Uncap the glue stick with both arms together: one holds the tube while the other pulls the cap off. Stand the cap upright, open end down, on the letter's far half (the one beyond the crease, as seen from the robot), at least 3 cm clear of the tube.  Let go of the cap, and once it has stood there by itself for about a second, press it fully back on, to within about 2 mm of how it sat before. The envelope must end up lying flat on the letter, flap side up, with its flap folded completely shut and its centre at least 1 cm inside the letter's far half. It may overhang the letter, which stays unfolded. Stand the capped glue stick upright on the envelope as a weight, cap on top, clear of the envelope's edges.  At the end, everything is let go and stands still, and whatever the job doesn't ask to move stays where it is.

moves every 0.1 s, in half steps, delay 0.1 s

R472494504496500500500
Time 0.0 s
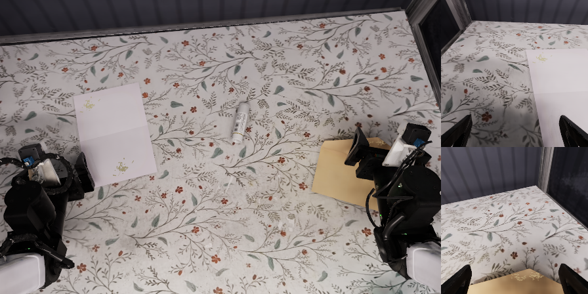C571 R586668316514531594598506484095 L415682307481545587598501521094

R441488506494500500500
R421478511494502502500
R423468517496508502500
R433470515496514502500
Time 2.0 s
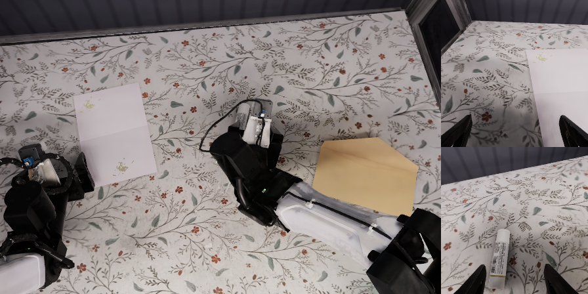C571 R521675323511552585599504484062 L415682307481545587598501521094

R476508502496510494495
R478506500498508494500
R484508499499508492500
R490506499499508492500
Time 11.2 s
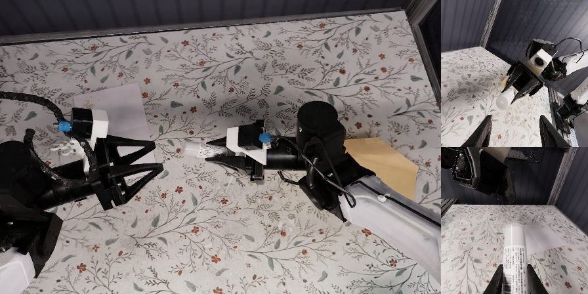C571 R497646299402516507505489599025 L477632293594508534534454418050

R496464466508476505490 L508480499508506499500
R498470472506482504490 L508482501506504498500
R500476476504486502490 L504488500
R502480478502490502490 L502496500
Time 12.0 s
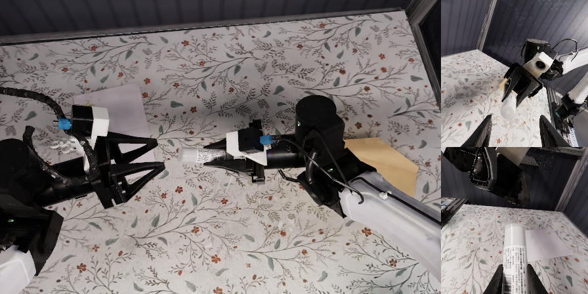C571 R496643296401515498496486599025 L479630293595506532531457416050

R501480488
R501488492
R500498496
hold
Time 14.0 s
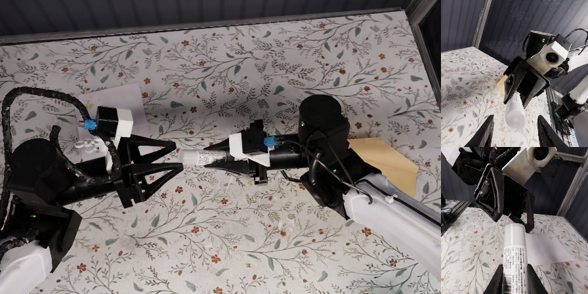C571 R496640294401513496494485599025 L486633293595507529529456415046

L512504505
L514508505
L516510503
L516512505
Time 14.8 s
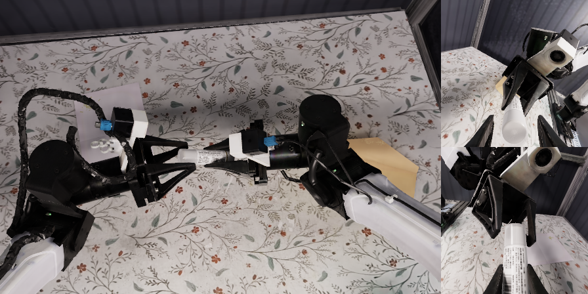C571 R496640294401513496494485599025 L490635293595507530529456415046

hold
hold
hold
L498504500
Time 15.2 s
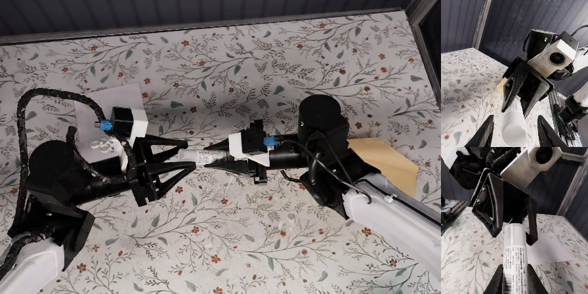C571 R496640294401513496494485599025 L490634294595506530530457415046

L498506498
L498506498
L500506498
L500506498
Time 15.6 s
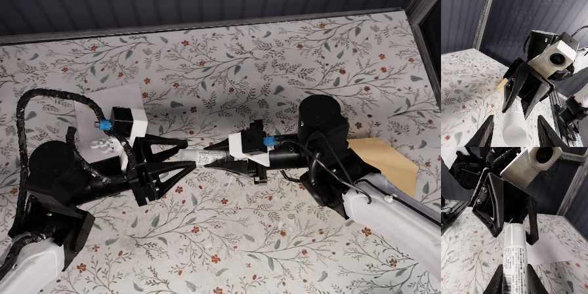C571 R496640294401513496494485599025 L490634294595506531531457415046

L500504498
hold
hold
hold
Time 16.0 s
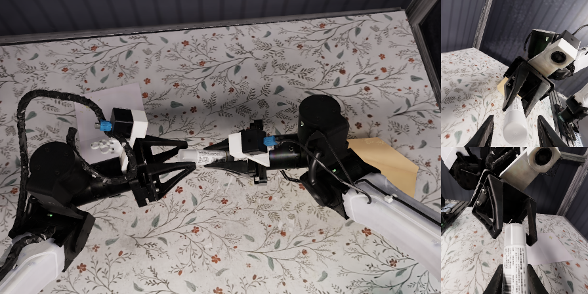C571 R496640294401513496495485599025 L490635294595506531531457415046

hold
L500500500498500502466
L500500500500500502466
L500500500500500502482
L500500500500500500487
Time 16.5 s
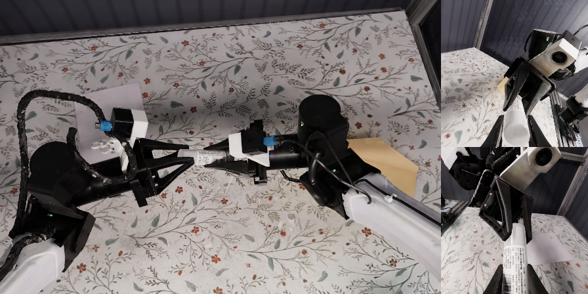C571 R496641294401513496494485599025 L490635294595507531531457416025

L500500498500500500488
L500500498500500500488
R506502500 L494496498
R512504501 L488494497
R516508501 L484492497
R520510501 L480488497
R526512504 L476486494
R530512504 L470482494
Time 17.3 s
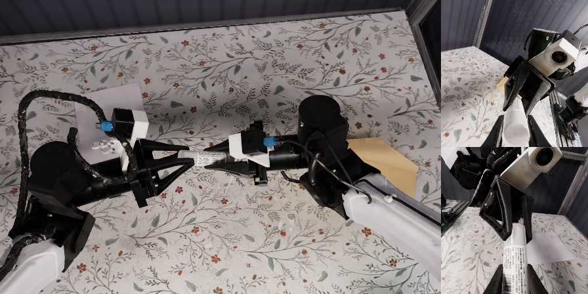C571 R496641294401513496494486599025 L490636293595507531531456416025

R534514506 L462478493
R537516509 L456474495
R535514510 L446468496
R535514512 L436464498
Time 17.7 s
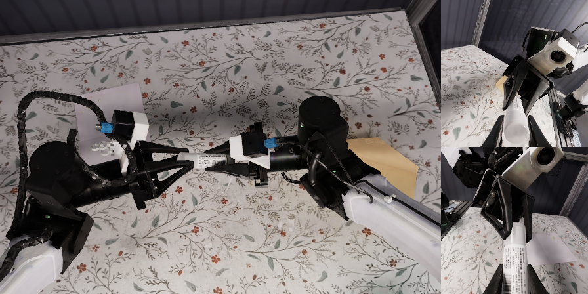C571 R497641293401513495493486599025 L489635293595508530531456416025

R531510510 L420460497
R510502495 L431464485500506500490
R503502486502494500490 L438490500499508514490
R503502488 L440510520498504526490
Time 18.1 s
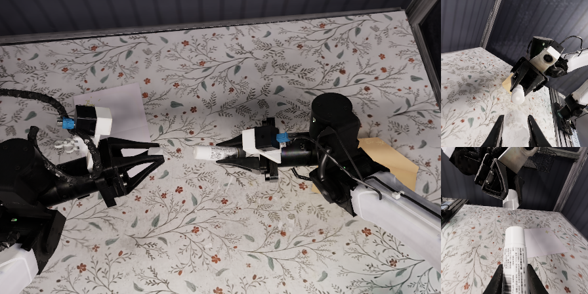C571 R501643297401513499497485599025 L477632294594509534534455418025

R501500492 L458518525498504528490
R500498494 L462548527490502531490
R500496496 L460574531484500533490
L457572535486498533490
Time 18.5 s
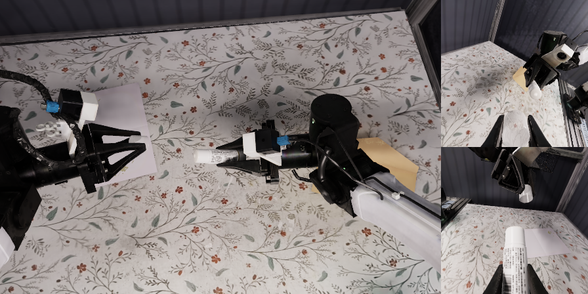C571 R501643295401514497495485599025 L470634300591521534540461417025

R500496498 L453570539488496535490
R500494500 L453566541489494537490
R500494500 L455558539492494536490
R500494500 L451562543491494537490
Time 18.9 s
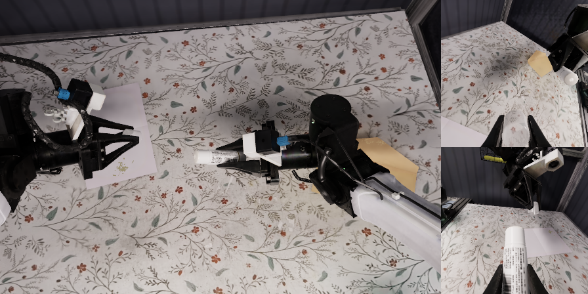C571 R502644295401514497495486599025 L464644307585539534549463421025

R500494500 L447564544491494539490
R500494500 L449558545492494536490
L447560544489492537490
L445562546489492537490
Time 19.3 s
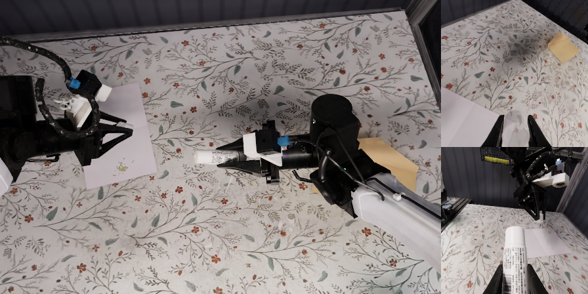C571 R502643295401514497495485599025 L458654314576555535557470423025

L449556545492492536490
L445560546490492535490
L443562548489490537490
L447554548490490535490
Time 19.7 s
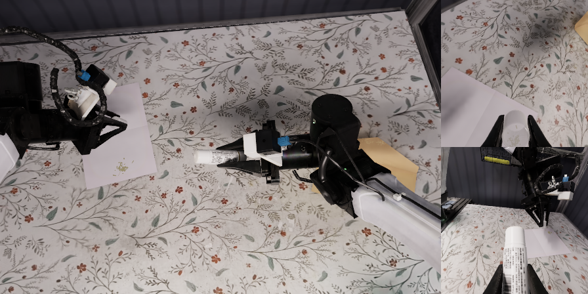C571 R502643295401513497495485599025 L452663321564569534563478426025

L445558546490490535490
L447556544490490535490
L447554542490492533490
L460540527492494526490
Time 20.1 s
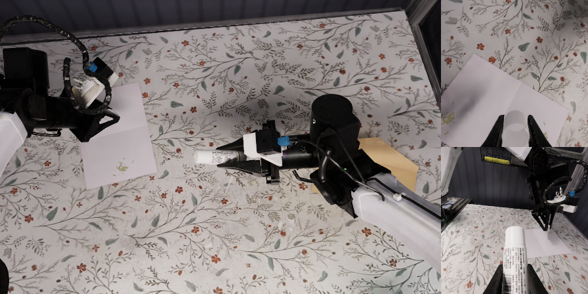C571 R502643295401513497495485599025 L445672329549581533569487429025

L464534522493494522490
L469528518493494520490
L472524524495494518490
L477524520495496514490
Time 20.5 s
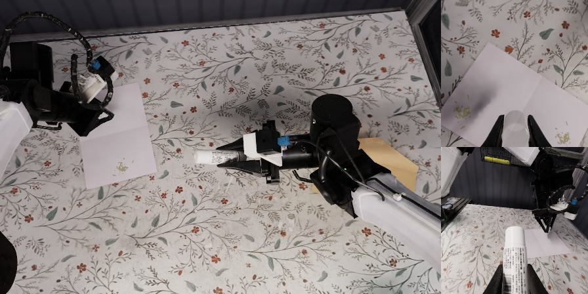C571 R502643295401513497495485599025 L440677333538587532572494431025

L483524515493496512490
L485520513493498510490
L487516513495498510490
L489516511495498508490
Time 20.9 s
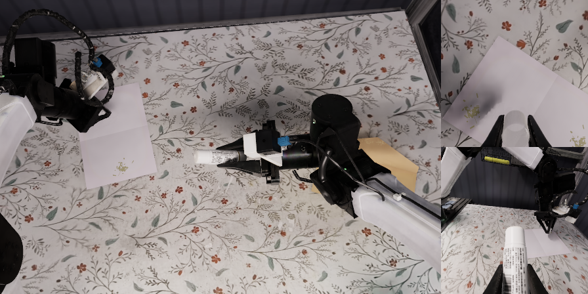C571 R502643295401513497495485599025 L437680335532589531573497432025

L489516509495498508490
L491514509496498506490
L494512506496498504490
L498506504
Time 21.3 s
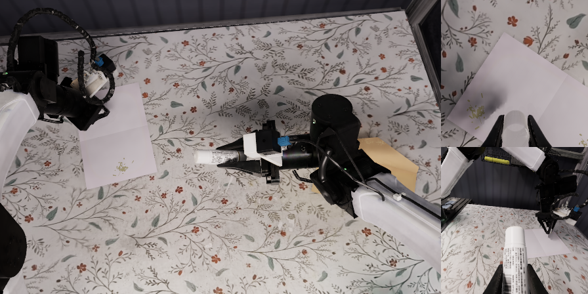C571 R502643295401513497495485599025 L436682337529591531574500432025

L500504502
L500504502
L500504502
L500504502
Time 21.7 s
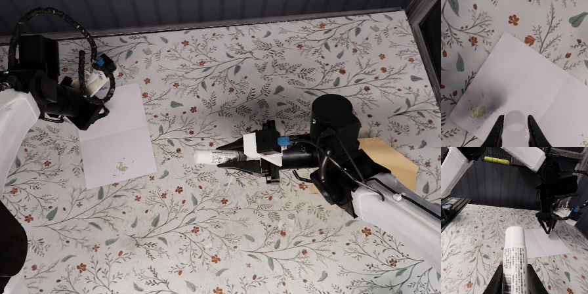C571 R502643295401513497495485599025 L436682337528591530574500433025

L500504500
hold
hold
hold
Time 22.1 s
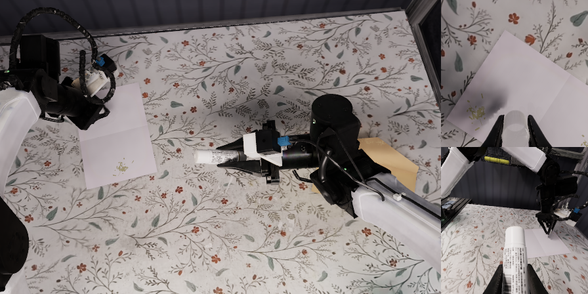C571 R502643295401514497495485599025 L436682337528591529574499433025

hold
L500510500
L500522500
L500522500
L500530500
L500534496
L500538494
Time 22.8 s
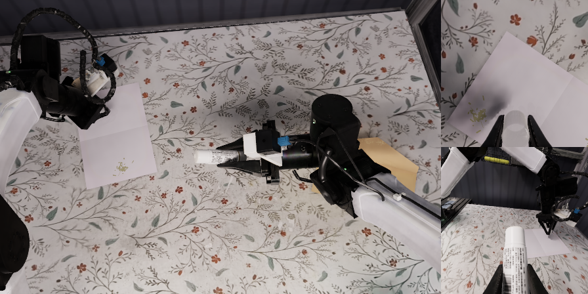C571 R502643295401514497495485599025 L436683338528591530574500433025

L500532494
L500530494
L500530496
L500532494
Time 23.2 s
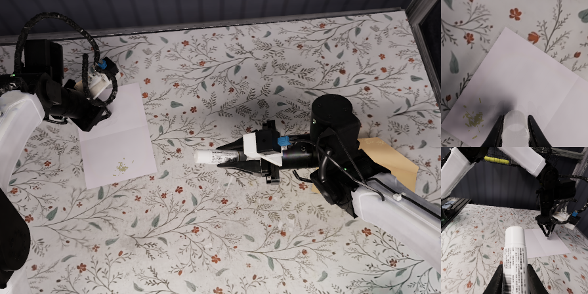C571 R502643295401514497495485599025 L436686338528591530574500433025

L500534494
L500528494
L500522494
L500516494
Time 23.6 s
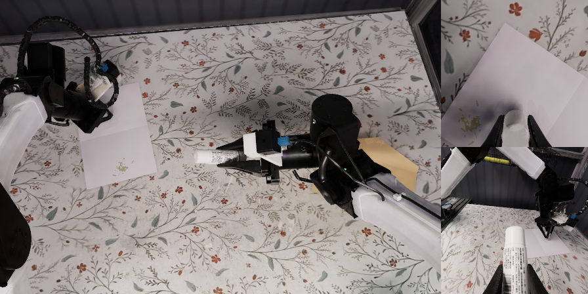C571 R502643295401514497495485599025 L436688338528591530574500433025

L500516494
L501516492
L501516492
L501514492
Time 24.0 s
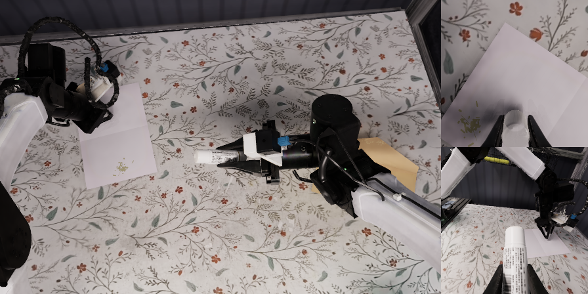C571 R502643295401514497495485599025 L436689338528591530574500433025

L500506498
hold
hold
L500502500502502500526
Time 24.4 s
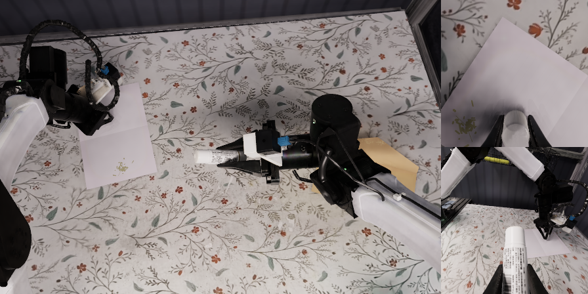C571 R502643295401514497495485599025 L436690337528591529574499433025

L500502500502502500526
L500502500500502500518
L500494502
L500492502
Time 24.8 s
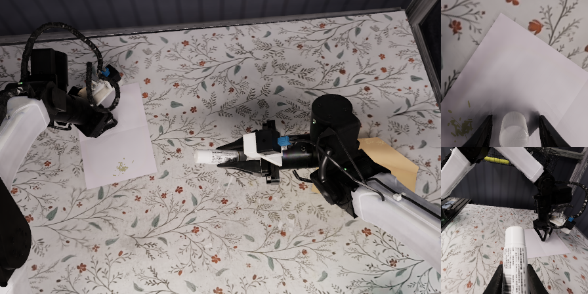C571 R502643295401514497495485599025 L436691337528591529574499433049

L500492504
L500492502
L500492502
L500494502
L500494502
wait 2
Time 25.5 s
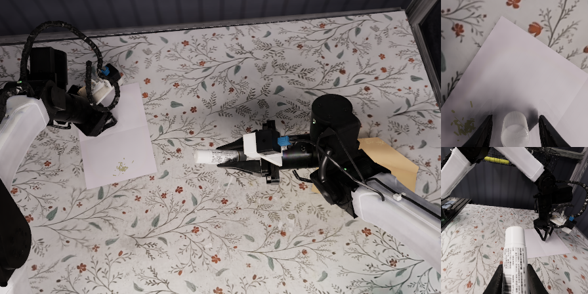C571 R502643295401514497495485599025 L436691337528591530574499432049

hold
hold
hold
hold
hold
